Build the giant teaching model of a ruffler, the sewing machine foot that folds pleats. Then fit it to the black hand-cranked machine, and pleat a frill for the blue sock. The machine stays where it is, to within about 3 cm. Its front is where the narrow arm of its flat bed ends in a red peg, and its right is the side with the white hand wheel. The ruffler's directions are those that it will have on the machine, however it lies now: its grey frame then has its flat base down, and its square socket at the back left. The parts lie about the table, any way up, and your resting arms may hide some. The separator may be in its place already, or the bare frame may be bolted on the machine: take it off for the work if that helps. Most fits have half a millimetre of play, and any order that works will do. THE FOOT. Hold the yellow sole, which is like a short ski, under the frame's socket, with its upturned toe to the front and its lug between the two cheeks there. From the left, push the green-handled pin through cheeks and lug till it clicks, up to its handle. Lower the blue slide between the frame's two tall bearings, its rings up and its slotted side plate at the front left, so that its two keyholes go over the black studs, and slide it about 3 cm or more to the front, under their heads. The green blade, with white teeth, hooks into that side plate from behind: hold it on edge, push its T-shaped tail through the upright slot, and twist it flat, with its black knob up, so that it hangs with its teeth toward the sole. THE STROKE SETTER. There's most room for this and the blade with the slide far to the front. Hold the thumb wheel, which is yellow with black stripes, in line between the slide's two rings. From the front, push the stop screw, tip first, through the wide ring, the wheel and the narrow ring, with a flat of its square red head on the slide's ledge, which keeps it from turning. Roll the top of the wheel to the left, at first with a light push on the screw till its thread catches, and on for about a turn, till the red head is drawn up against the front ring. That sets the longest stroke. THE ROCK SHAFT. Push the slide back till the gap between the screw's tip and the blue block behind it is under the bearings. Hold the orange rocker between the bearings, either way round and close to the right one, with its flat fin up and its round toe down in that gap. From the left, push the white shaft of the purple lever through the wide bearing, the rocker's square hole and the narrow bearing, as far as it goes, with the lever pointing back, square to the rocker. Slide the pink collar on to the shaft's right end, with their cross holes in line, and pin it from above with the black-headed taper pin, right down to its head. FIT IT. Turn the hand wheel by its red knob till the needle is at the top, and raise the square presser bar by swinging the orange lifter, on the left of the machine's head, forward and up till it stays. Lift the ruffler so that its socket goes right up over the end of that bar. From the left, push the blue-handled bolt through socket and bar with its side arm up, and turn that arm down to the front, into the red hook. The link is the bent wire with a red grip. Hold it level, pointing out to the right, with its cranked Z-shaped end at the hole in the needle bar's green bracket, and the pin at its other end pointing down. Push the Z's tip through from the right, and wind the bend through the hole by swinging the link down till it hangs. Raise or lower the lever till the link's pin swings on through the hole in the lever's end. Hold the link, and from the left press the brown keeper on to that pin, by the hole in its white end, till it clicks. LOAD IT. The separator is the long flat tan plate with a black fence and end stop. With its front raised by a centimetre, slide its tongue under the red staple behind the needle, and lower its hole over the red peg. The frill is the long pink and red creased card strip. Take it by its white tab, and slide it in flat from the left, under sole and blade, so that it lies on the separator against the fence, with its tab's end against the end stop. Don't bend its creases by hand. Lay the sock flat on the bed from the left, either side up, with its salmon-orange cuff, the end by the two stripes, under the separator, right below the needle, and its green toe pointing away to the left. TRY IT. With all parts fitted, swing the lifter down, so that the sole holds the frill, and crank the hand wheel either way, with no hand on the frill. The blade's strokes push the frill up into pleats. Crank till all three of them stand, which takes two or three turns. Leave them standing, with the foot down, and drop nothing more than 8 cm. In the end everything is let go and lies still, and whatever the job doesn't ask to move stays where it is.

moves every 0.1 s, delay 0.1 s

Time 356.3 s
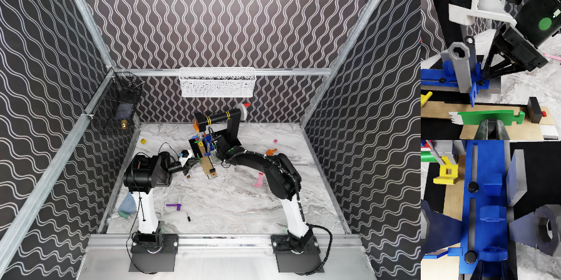C550 R508711397477576560594501535016 L483704381589516543543503410009

R503504500
R503504500
R503504500
R503504500
R503504500
R503504500
R503504500
R503504500
R503504500
R503504500
R503504500
R503504500
R503504500
R503504500
R503504498499499500490
R502505495499498500490
R502505493
R502505492499499499490
R503505490
R503505489
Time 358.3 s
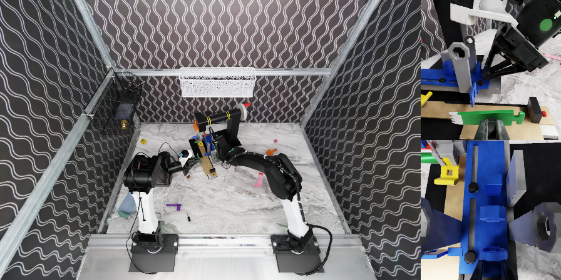C550 R508711397476575561594501535016 L483704381589516543543503410009

R504505488
R505504486497499498490
R505504486497499498490
R505504486496499497490
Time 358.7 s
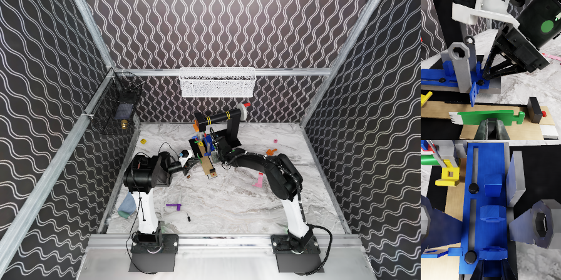C550 R508711397475574563594502535016 L483704381589516543543503410009

R505504486496499497490
R505504486496499497490
R505504486496499497490
R505504486495499496490
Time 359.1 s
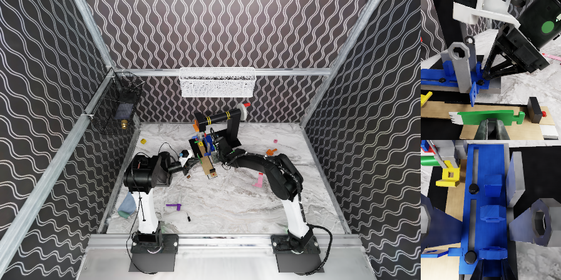C550 R508711397475573563594503535016 L483704381589516543543503410009

R505504486495499496490
R505504486495499496490
R505504486495499496490
R505504486495499496490
R505504486495499496490
R505504486495499496490
R505504486495499496490
R505504486495499496490
R505504486495499496490
R505505489495500496490
R505506492496500496490
R505507494496500497490
R504508496496500497490
R503508497497500497490
R503509498497500497490
R504509497497499497490
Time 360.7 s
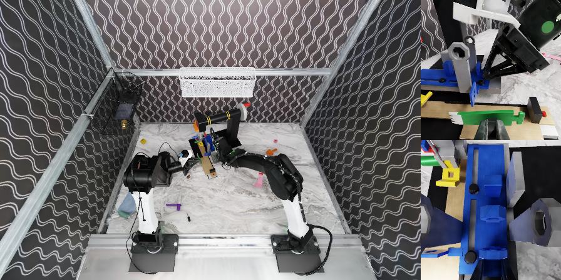C550 R508711397475573563594502535016 L483704381589516543543503410009

R504509496497499497490
R504509494497498497490
R504509492497498497490
R503509490497499497490
R503509489497499497490
R504509488497500497490
R505509486497500497490
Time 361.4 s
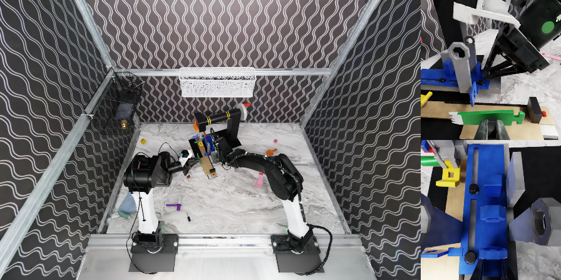C550 R508711397474573563594503535016 L483704381589516543543503410009

R505509485497499497490
R506509484496499496490
R506509484495499496490
R506509484495499496490
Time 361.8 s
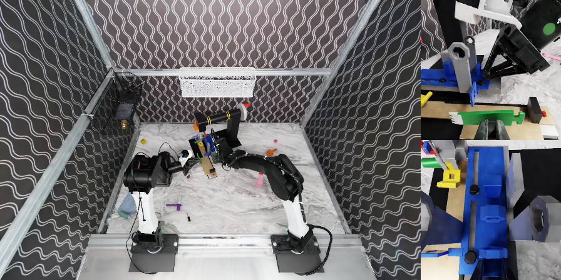C550 R508711397474571565594503535016 L483704381589516543543503410009

R506509484495499496490
R506509484494499496490
R506509484494499495490
R506509484494499495490
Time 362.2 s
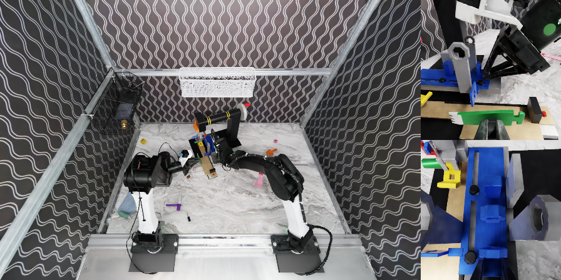C550 R508711397474571565594503535016 L483704381589516543543503410009

R506509484494499495490
R506509484494499495490
R506509484494499495490
R506509484494499495490
R506509484494499495490
R506509484494499495490
R506509484494499495490
R506509484494499495490
R506509484494499495490
R507509486494500495490
R507508489495500495490
R506507491495500495490
R505506492495500495490
R504506494495500495490
R504505496496500495490
R503504498497500496490
R502503500498500496490
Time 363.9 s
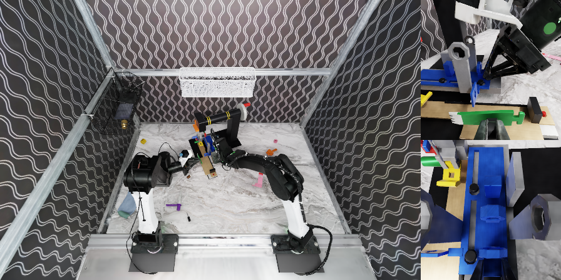C550 R508711397474572564594502535016 L483704381589516543543503410009

R501503502498500496490
R501502504499500496490
R501503503499500496490
R501503502499500497490
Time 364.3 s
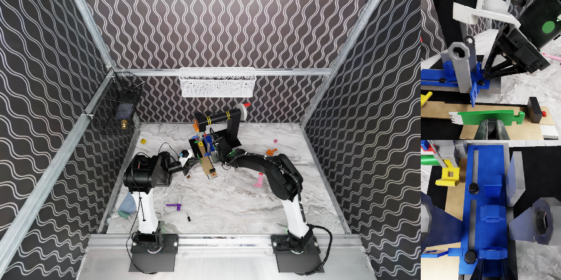C550 R508711397476574563594501535016 L483704381589516543543503410009

R502503502
R502503502
R501503502
R502503502
R502503502
R502503502
R502503502
R501503502
R502503502
R502503502
R502503502
R501503502
R502503502
R502503502
R502503502
R501503500
R500503498499499497490
R500503497498499497490
R501503495497500496490
R501502494497500497490
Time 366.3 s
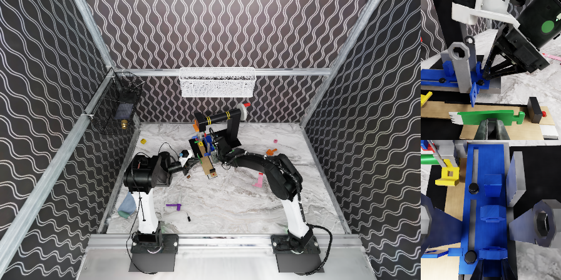C550 R508711397476574563594501535016 L483704381589516543543503410009

R501502493496499497490
R502503491496499497490
R502503490495499497490
R503503488494499497490
R504503486494499497490
R504503486494499497490
R504503487494499497490
R504503487494499497490
R504503487494499497490
R504503487494499497490
R504503487494499497490
R504503487494499497490
R504503487494499497490
R504503487494499497490
R504503487494499496490
R504503487494499496490
R504503487494499497490
R504503487494499497490
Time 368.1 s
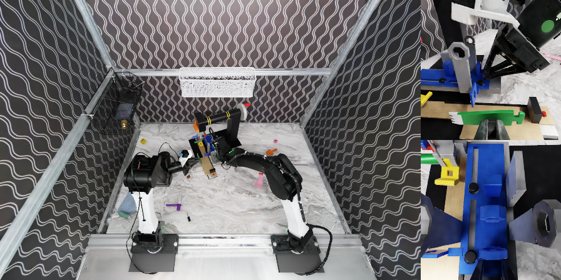C550 R508711397476574562594501535016 L483704381589516543543503410009

R504503487494499497490
R504503487494499497490
R504503488495499497490
R503503490496499497490
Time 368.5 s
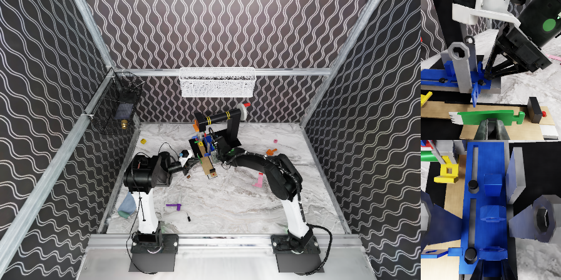C550 R508711396477575561594501534016 L483704381589516543543503410009

R503503490496499497490
R503503490496499497490
R503503490496499497490
R503503490496499497490
R503503490496499497490
R503503490496499497490
R503503491496499497490
R503503491496499497490
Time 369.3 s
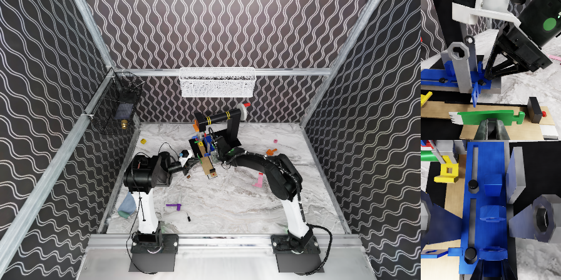C550 R508711396477576561594501534016 L483704381589516543543503410009

R503504491496499497490
R503504491497499497490
R503504491497499498490
R503504492497499498490
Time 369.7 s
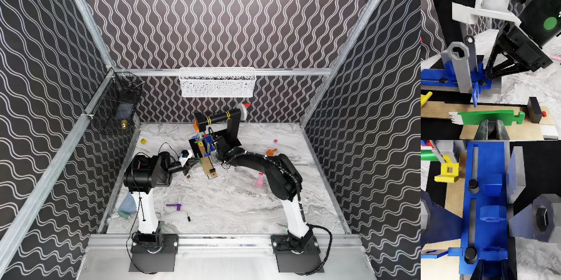C550 R508711396477576561594501534016 L483704381589516543543503410009

R502500495499498500490
R501497498502498502490
R503497495502499502490
R504497493502499502490
R503497495
R502496496
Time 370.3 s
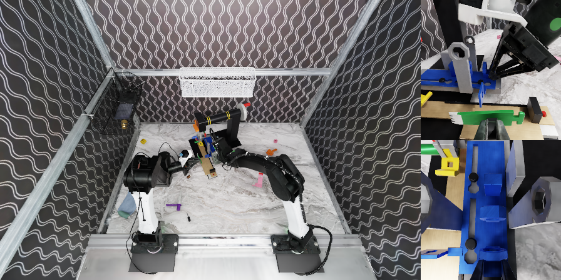C550 R509711394477576560594501535016 L483704381589516543543503410009

R501497496502501502490
R501497497
R500497497
R500497497
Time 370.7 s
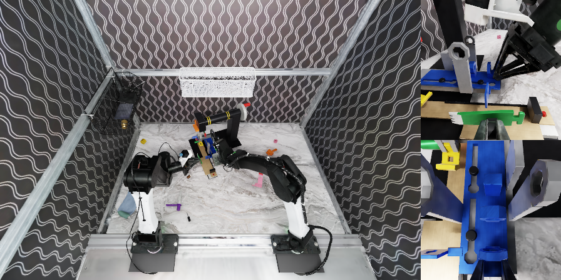C550 R510711392476576560594502535016 L483704381589516543543503410009

R500497497
R499497499
R499497500
R499497500
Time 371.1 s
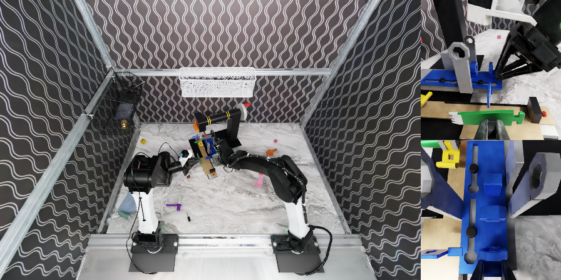C550 R510711392476576560594502535016 L483704381589516543543503410009

R499497500
R499497500
R499497500
R499497500
R499497500
R499497500
R499497500
R499497500
R499497500
R501498495
R503499489
R505499485
R506500483
R504500488
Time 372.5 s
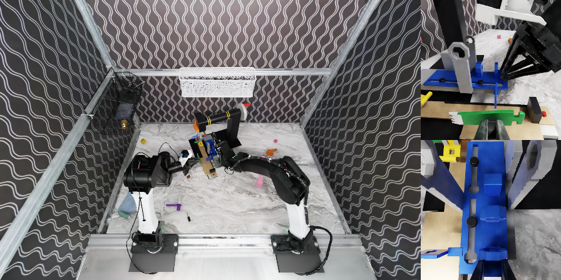C550 R511711388476576561594502535016 L483704381589516543543503410009

R502499494
R502499494
R503500492
R504500490
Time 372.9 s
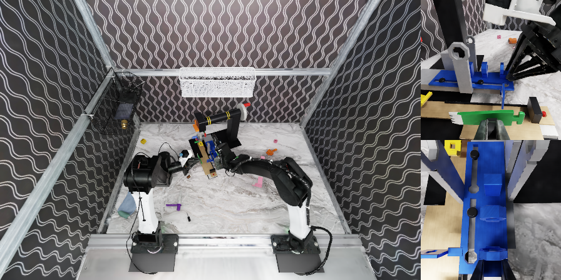C550 R512711387475575561594502535016 L483704381589516543543503410009

R505500488
R505500488
R503500493
R502500496
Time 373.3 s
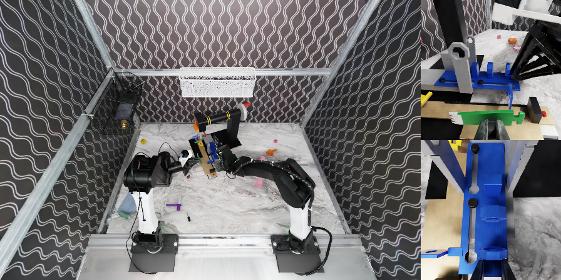C550 R513711384475575561594502535016 L483704381589516543543503410009

R501500497
R501500497
R501500497
R501500497
R501500497
R501500497
R501500497
R501500497
R501500497
R501500497
R501500497
R504501496
R506502494
R508504493
R510505492
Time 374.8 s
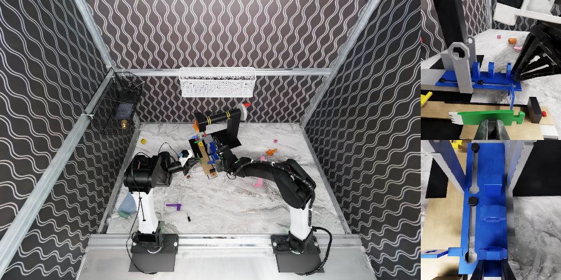C550 R513711384475574562594502535016 L483704381589516543543503410009

R511505491
R512506491499500499490
R513506491498499498490
R514505490497499497490
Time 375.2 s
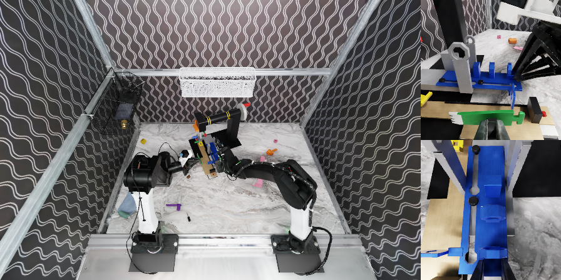C550 R513711383474572564594503535016 L483704381589516543543503410009

R515505490496498497490
R516506489496498497490
R517506489496498497490
R517506489496498497490
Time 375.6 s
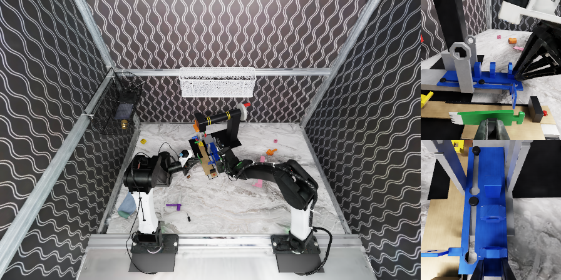C550 R514711383472572564593503536016 L483704381589516543543503410009

R517506489496497497490
R518506490496497496490
R518506490496497496490
R518506490496497496490
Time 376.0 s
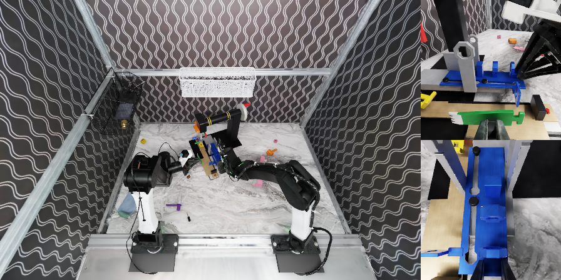C550 R515711382471572564592504538016 L483704381589516543543503410009

R518506490496497496490
R518506490496497496490
R518506490496497496490
R518506490496497496490
